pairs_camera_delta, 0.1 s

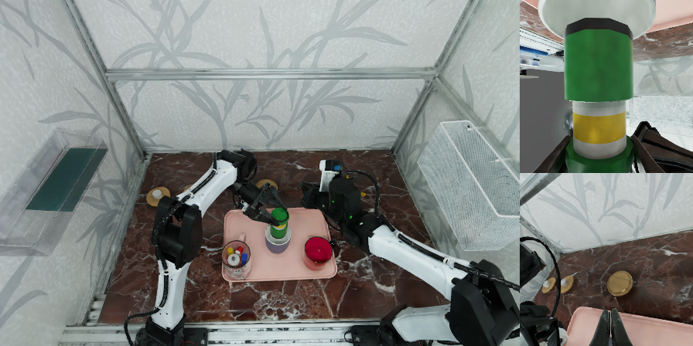R 137 38 823, -44 -42 80, 85 10 51, 0. L 57 126 797, 79 61 6, 47 -68 56, 54. Camera 889, 0 -64 -77

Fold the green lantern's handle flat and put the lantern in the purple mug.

L: position x=+1 y=+4 z=+2 rotation rx=+0.0 ry=+0.5 rz=+1.2 grip=-41
